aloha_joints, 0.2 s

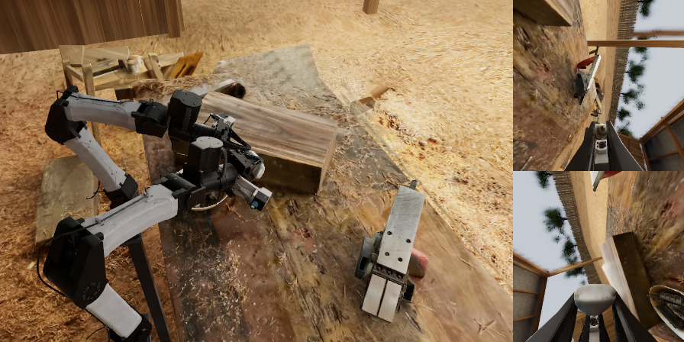R joints 37 78 66 -7 8 105, 369 20 317, 83 45 -32, -38 4 -93, 45. L joints -23 65 60 -15 -3 -93, 359 83 326, 88 -33 -33, 33 -9 94, 16. Camera 169 -728 1002, 19 72 -67, 96 -26 0
[-0.404, 1.135, 1.046, -0.254, -0.048, -1.632, 0.17, 0.651, 1.356, 1.147, -0.117, 0.145, 1.827, 0.47]

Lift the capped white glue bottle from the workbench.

[-0.404, 1.126, 1.043, -0.260, -0.064, -1.630, 0.11, 0.648, 1.353, 1.145, -0.118, 0.154, 1.826, 0.00]
